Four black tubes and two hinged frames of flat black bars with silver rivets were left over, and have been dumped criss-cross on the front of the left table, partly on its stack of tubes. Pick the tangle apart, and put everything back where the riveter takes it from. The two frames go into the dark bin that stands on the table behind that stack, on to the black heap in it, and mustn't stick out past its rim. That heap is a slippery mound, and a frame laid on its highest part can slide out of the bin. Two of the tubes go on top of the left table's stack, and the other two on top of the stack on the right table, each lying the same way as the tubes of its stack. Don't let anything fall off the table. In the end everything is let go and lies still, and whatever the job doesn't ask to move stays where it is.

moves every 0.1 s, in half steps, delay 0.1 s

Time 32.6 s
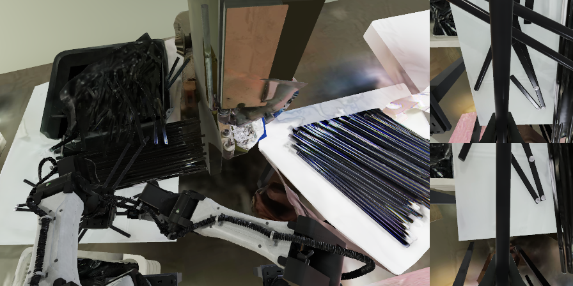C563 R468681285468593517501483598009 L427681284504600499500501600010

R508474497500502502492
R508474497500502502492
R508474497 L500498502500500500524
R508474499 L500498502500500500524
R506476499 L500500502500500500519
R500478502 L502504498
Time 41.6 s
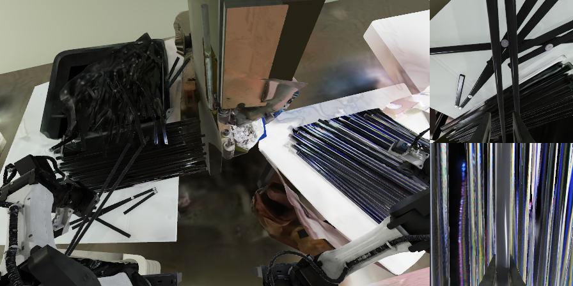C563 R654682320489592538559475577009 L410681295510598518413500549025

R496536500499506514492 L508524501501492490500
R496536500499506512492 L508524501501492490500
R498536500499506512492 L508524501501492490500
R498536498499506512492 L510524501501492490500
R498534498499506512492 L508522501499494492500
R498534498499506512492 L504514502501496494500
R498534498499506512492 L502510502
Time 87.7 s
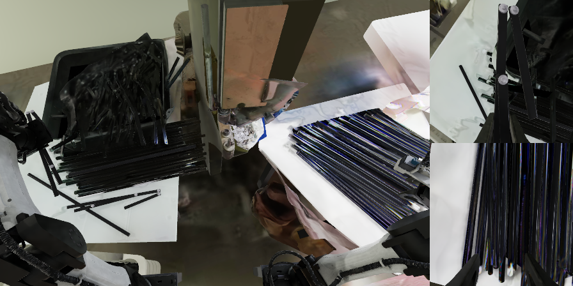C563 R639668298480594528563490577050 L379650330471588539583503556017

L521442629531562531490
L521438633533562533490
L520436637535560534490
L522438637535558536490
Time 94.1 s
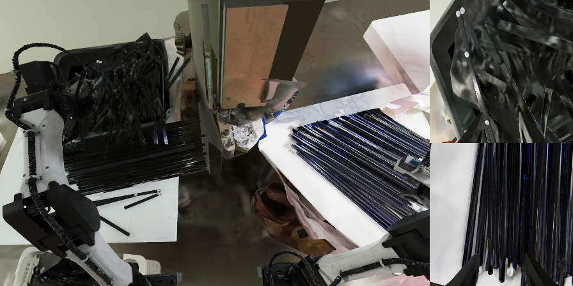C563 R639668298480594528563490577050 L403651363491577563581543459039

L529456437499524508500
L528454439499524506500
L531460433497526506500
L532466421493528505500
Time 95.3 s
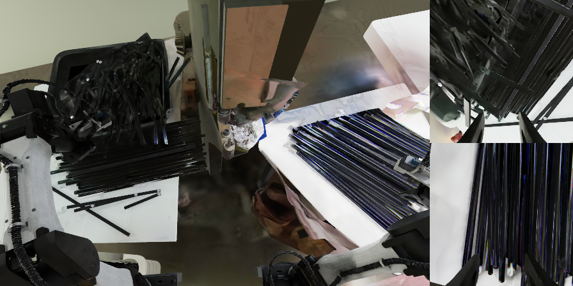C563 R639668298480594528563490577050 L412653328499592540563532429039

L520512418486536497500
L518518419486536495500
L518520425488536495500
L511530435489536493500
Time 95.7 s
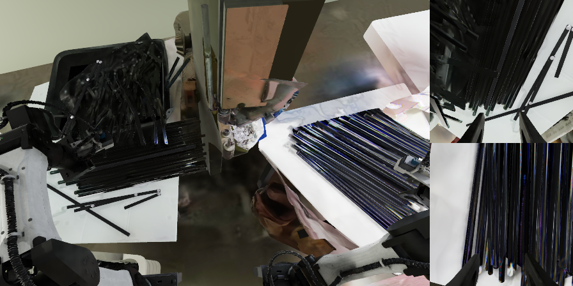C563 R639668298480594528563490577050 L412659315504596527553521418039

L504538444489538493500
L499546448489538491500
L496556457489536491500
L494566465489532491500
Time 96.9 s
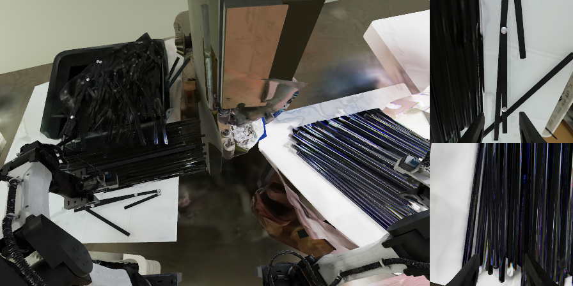C563 R639668298480594528563490577050 L411683298518598503527499404039

L493518505504506500500
L495518506504506498500
L497520506
L497522506
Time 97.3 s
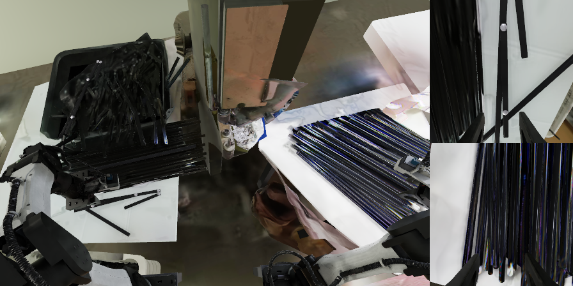C563 R639668298480594528563490577050 L411685298517598503526499403039

L497520506
L497514506
L497510506
L497506506
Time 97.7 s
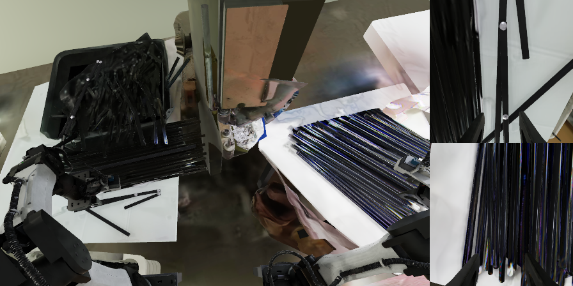C563 R639668298480594528563490577050 L411688298517598503525499403039

L497506506
L498504504
L500504504
L500504504
L500504504
L500504504
L500504504
L500504504
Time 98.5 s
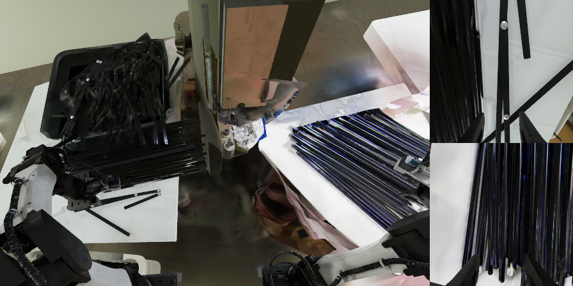C563 R639668298480594528563490577050 L411688299517598504525499403039

L500504504
hold
hold
L502498502
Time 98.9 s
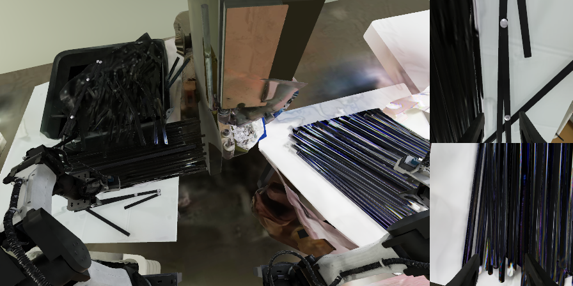C563 R639668298480594528563490577050 L410689299517598504524499403039

L504498502
L504498502
L504498502
L504498502
L512518501506500499500
L520536502510500497500
L524550502512500497500
L518546516514500501500
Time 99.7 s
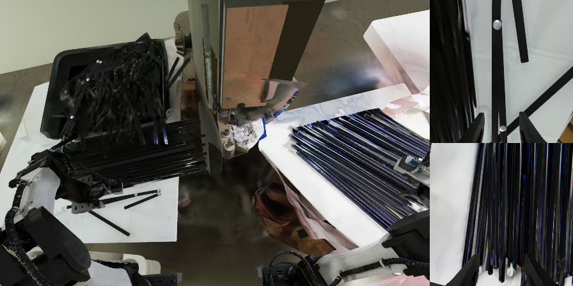C563 R639668298480594528563490577050 L412694296519598503524498403039

L509532527516500504500
L505524529514500505500
L505522527510500503500
L506524521506500501500
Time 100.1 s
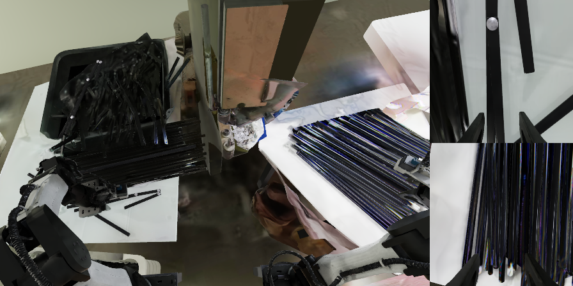C563 R639668298480594528563490577050 L413700297518598507523503403039

L507526515
L507528513
L507526513504498498460
L509524509502498498460
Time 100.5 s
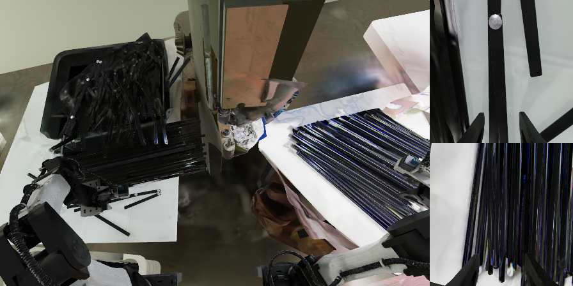C563 R639668298480594528563490577050 L413702297518598507523503403030

L507520513504498498480
L507520515504498500481
L507520513504498498481
L507500513
L507482513
L507442513
L505402513
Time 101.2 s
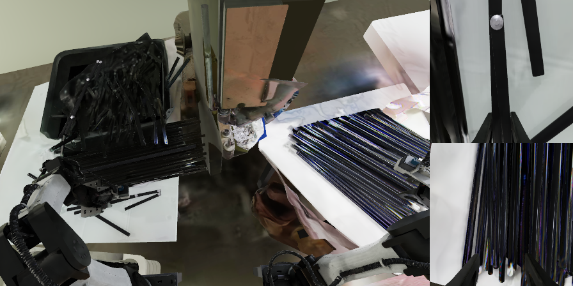C563 R639668298480594528563490577050 L414702297518598507523502403020

L507374513
L509362509506498501490
L516400498
L523440490
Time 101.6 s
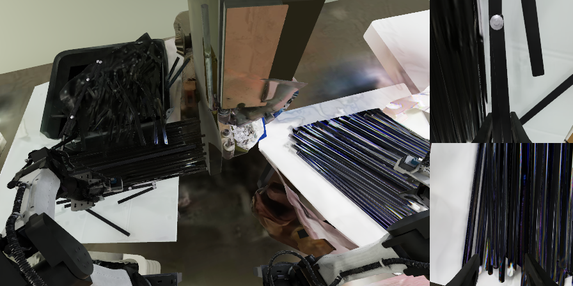C563 R639668298480594528563490577050 L411688300516598510523506403020

L523466488497498494490
L519470496
L514470501
L512470503
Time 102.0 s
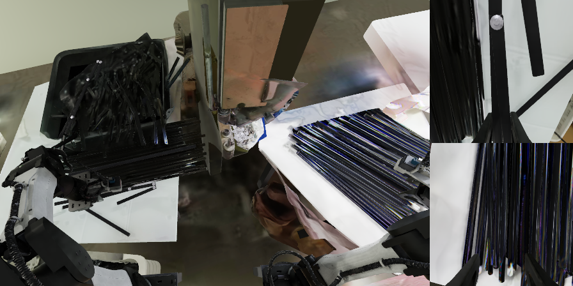C563 R639668298480594528563490577050 L413686298518598507523503403020

L512470505
L512470505
L512470505
L512470505
L511470507
L511470507
L509472507
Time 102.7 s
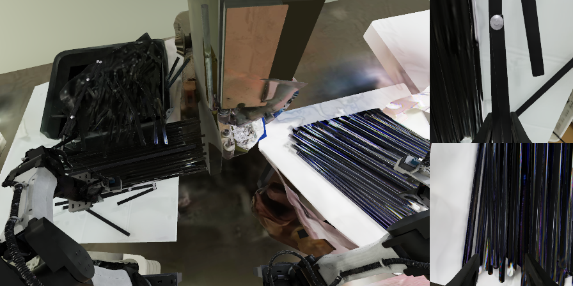C563 R639668298480594528563490577050 L413686298518598507523502403020

L507472507
L507474509506498501490
L507472509506498501490
L507474509506498501490
L505474509506498503490
L505474509506498503490
L505474509506498503490
L505474509506498503490
L505474509506498503490
L505476507
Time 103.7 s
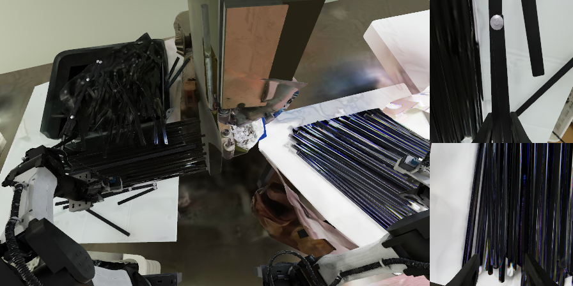C563 R639668298480594528563490577050 L414684298518598507523503403020

L504484504
L504494500
hold
hold
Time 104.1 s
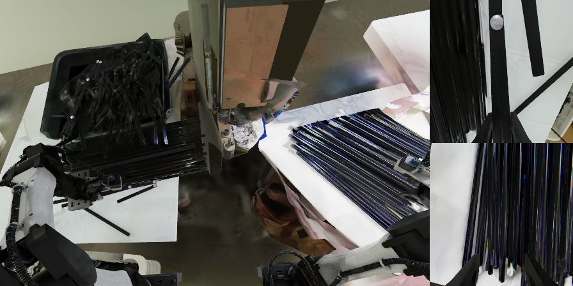C563 R639668298480594528563490577050 L414682299517598509523505403020

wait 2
L499472512506494499490
L498444522510490499490
L494406540518482500490
L495384550522476500490
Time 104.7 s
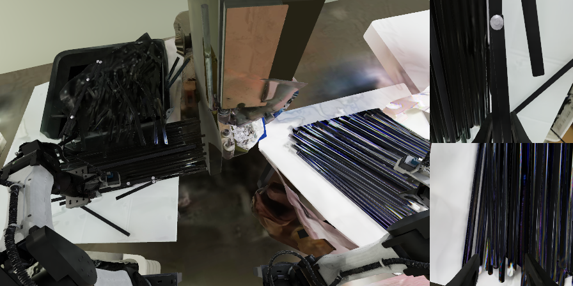C563 R639668298480594528563490577050 L413677301517598513526508404020

L496378560524470500490
L497384566524468498490
L493404584522464496490
L488422599522462496490
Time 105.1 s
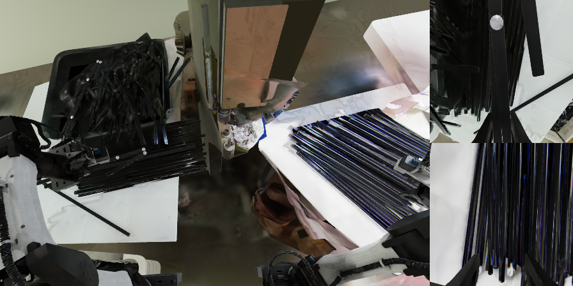C563 R639668298480594528563490577050 L412655312510595530537525411020

L483458607519462496490
L477490604513466495490
L472502602512466497490
L468502581512474501490
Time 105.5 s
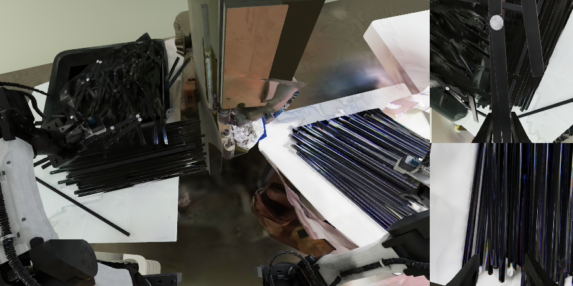C563 R639668298480594528563490577050 L412645325507591541551532420020

L463498589516474506490
L458498598519472510490
L452498618521470512490
L456504598517476512490
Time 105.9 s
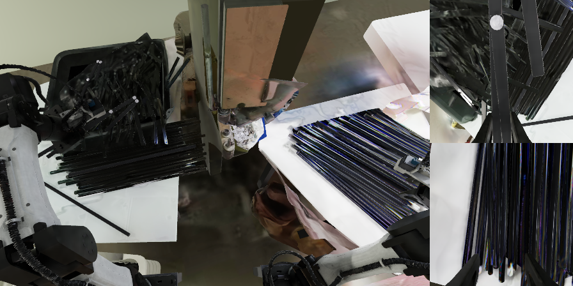C563 R639668298480594528563490577050 L412643335504589546559534427020

L452504600519476512490
L449502603521474512490
L447498621527470513490
L453504604523476512490
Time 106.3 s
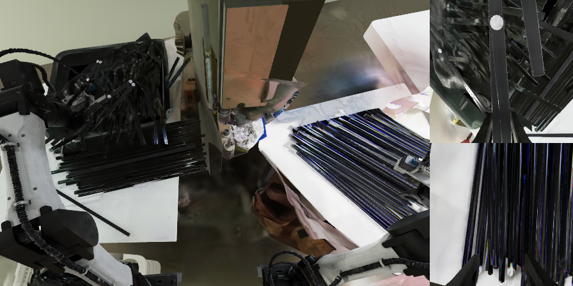C563 R639668298480594528563490577050 L410642346499586551566539435020

L453508604523474512490
L451506610525474513490
L447502627529470513490
L453506604525476511490
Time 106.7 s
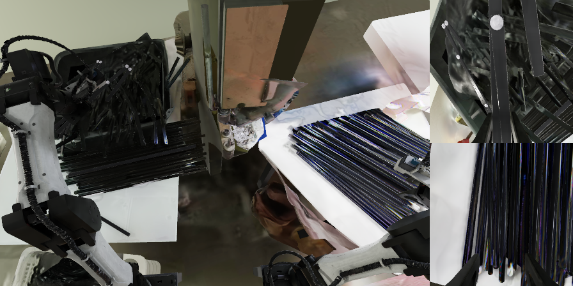C563 R639668298480594528563490577050 L408642357494582556571543444020

L454524594523478510490
L453536584521478510490
L453540590523480512490
L458544576519484512490
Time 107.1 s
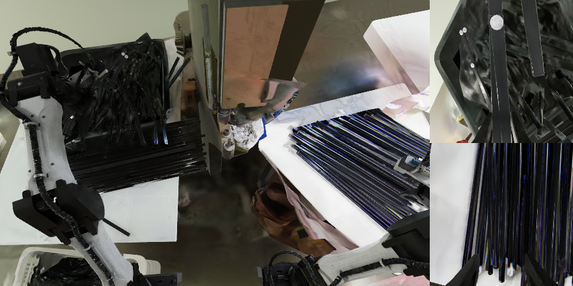C563 R639668298480594528563490577050 L406643367489578561574547453020

L461552564515486510490
L462550554513488509490
L462546552513488511490
L463544550513490511490
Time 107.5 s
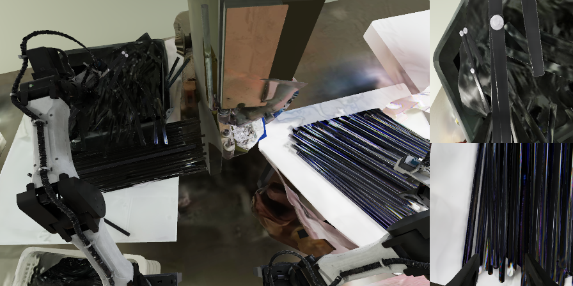C563 R639668298480594528563490577050 L405648371488577563576548456020

L465540547511490511490
L467540543511490511490
L468542541511490511490
L468544539509492511490
